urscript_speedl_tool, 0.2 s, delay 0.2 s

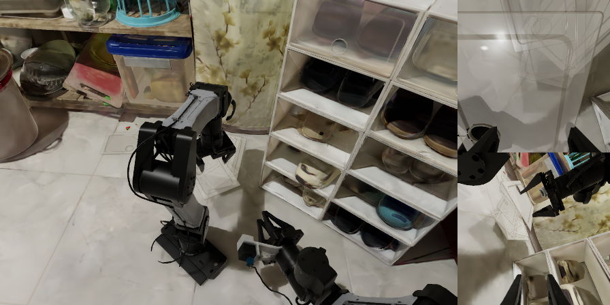R 89 643 357, -43 7 90, 38 -89 25, 27. L -43 658 544, -1 100 -1, 89 1 45, 69. Camera 786, 0 74 67, 100 0 0

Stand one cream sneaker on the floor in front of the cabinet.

speedl(in_tool([0.003, 0.020, -0.011, -0.27, -0.30, 0.49]), a=5) # right
rq_move(163) # right
speedl(in_tool([0.000, 0.000, 0.000, 0.00, 0.00, 0.00]), a=5) # left
rq_move(95) # left
